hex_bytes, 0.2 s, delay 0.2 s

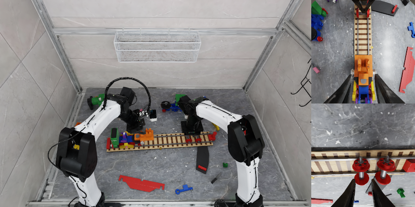R 187 821 465, 3 100 -3, 100 -3 7, 33. L -55 736 454, 50 86 3, 6 0 -100, 46. Camera 888, 1 77 64, 100 -1 0

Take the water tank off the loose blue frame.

80380480380C7F27FFA50800800800800800800825
